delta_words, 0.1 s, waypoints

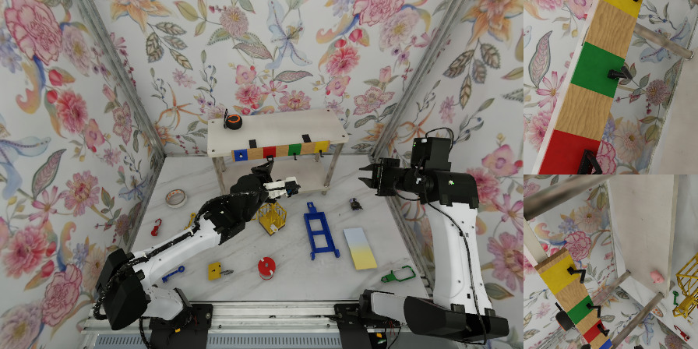R 295 515 424, -40 63 67, -8 70 -71, 23. L 34 550 461, 49 15 86, 34 88 -35, 71. Camera 878, -1 77 64, 100 1 0

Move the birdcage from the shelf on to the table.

R tipaway 0 open 1 L left 21 down 44 near 27 tipnear 21 cw 5 tipright 21 close 26
